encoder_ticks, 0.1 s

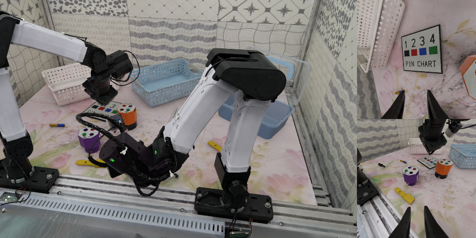R joints 108 83 26 20 61 33, 48 22 123, 70 64 -32, 67 -74 0, 22. L joints -42 93 63 -49 -37 -13, 304 174 113, 49 35 -80, -27 -81 -52, 35. Camera -486 -237 638, 80 13 -59, 16 -99 0
3281,2995,2347,2278,2737,2422,22,1575,3111,2766,1491,1623,1898,35

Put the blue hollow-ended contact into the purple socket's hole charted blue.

3281,2995,2347,2278,2737,2422,22,1646,3080,2747,1496,1730,2110,36
